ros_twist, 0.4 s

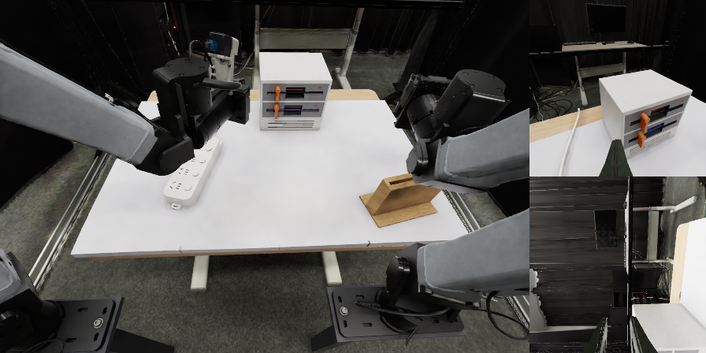R 378 -383 205, 98 -20 -1, -1 1 -100, 22. L 398 -30 193, 91 -42 -7, -42 -91 1, 0. Camera -70 -50 465, 63 -5 -78, -5 -100 2

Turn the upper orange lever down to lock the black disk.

right_twist: {linear: {x: 0.000, y: 0.000, z: 0.000}, angular: {x: 0.00, y: 0.00, z: 0.00}}
right_gripper: {position: 0.022}
left_twist: {linear: {x: -0.010, y: 0.038, z: 0.010}, angular: {x: 0.00, y: 0.01, z: 0.01}}
left_gripper: {position: 0.000}
